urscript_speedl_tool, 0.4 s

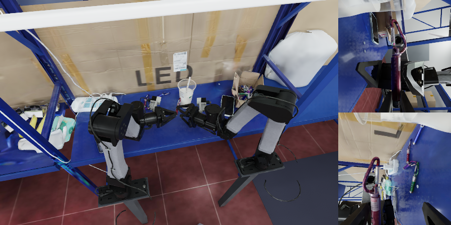R 53 707 558, -81 17 55, 25 97 6, 75. L 19 687 526, 96 7 26, 11 -98 -14, 12. Camera 815, 0 79 62, 100 1 0

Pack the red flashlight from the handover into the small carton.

speedl(in_tool([-0.003, 0.001, 0.008, 0.00, -0.01, 0.01]), a=5) # right
rq_move(45) # right
speedl(in_tool([-0.002, 0.000, -0.001, 0.00, 0.00, 0.00]), a=5) # left
rq_move(255) # left
